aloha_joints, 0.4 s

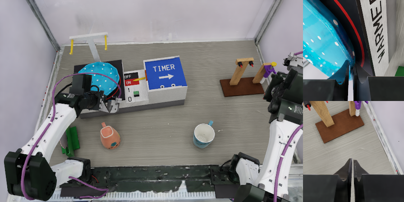R joints -26 49 59 -43 -3 -2, 242 -415 262, 79 -33 -52, -38 -93 1, 0. L joints -11 66 49 -40 0 91, 303 285 145, 55 -11 -83, -81 17 -56, 5. Camera -193 7 938, 51 2 -86, -1 -100 -3
[-0.188, 1.153, 0.859, -0.690, 0.006, 1.593, 0.05, -0.461, 0.849, 1.036, -0.744, -0.053, -0.038, 0.00]

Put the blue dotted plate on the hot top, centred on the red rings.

[-0.164, 1.134, 0.842, -0.696, 0.035, 1.627, 0.00, -0.454, 0.855, 1.037, -0.745, -0.053, -0.039, 0.00]
